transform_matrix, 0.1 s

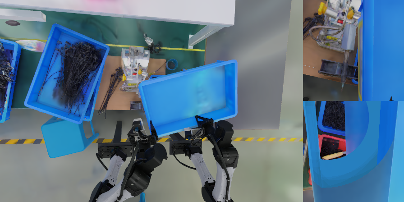R 252 -187 254, 45 23 -86, 83 25 50, 10. L 246 104 347, 65 -6 -76, 20 -95 25, 69. Camera 422 185 1099, -9 -15 -98, 1 -99 15
right matrix: -0.331 0.831 0.448 0.252 0.940 0.249 0.232 -0.187 0.081 0.498 -0.863 0.254; gripper: 0.010
left matrix: 0.733 0.199 0.651 0.246 0.313 -0.948 -0.063 0.104 0.604 0.250 -0.757 0.347; gripper: 0.069

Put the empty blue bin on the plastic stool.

right gripper: 0.000
left matrix: 0.755 0.173 0.633 0.244 0.328 -0.935 -0.136 0.089 0.568 0.310 -0.762 0.350
